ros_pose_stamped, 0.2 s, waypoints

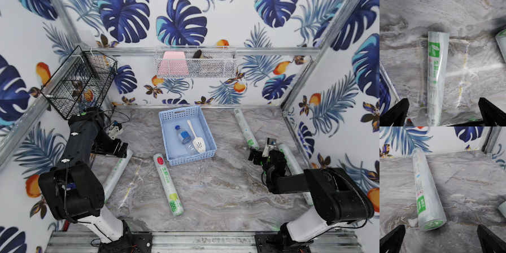R 396 -309 62, 91 -11 -40, -13 -99 -4, 94. L 323 391 149, 7 -4 -100, -18 -98 2, 93. Camera -56 61 808, 63 0 -78, 0 -100 0
right_pose: {position: {x: 0.3964, y: -0.3086, z: 0.0621}, orientation: {x: 0.834, y: -0.067, z: 0.547, w: 0.019}}
right_gripper: {position: 0.0943}
left_pose: {position: {x: 0.3230, y: 0.3909, z: 0.1487}, orientation: {x: 0.995, y: -0.090, z: 0.039, w: 0.016}}
left_gripper: {position: 0.0934}

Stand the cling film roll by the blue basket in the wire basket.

right_pose: {position: {x: 0.3965, y: -0.3086, z: 0.0622}, orientation: {x: 0.834, y: -0.067, z: 0.547, w: 0.020}}
right_gripper: {position: 0.0944}
left_pose: {position: {x: 0.3055, y: 0.4000, z: 0.1419}, orientation: {x: 0.993, y: -0.116, z: 0.007, w: 0.011}}
left_gripper: {position: 0.0944}
